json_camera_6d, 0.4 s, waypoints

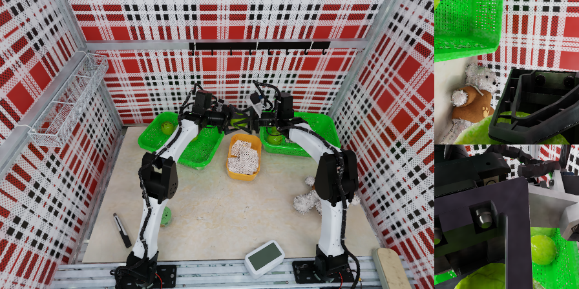R 86 -103 898, -96 -4 29, 24 -68 69, 60. L 98 -95 903, 95 6 32, 28 -65 -70, 61. Camera 883, 0 -65 -76
{"right": {"position": [0.086, -0.103, 0.898], "rotation": [-0.168, -0.733, -0.659, 0.243, -0.679, 0.693], "gripper": 0.060}, "left": {"position": [0.098, -0.095, 0.903], "rotation": [-0.165, -0.754, 0.635, 0.276, -0.654, -0.704], "gripper": 0.061}}

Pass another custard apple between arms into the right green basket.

{"right": {"position": [0.080, -0.103, 0.894], "rotation": [-0.160, -0.731, -0.663, 0.220, -0.681, 0.698], "gripper": 0.020}, "left": {"position": [0.097, -0.096, 0.906], "rotation": [-0.184, -0.758, 0.626, 0.284, -0.651, -0.704], "gripper": 0.093}}
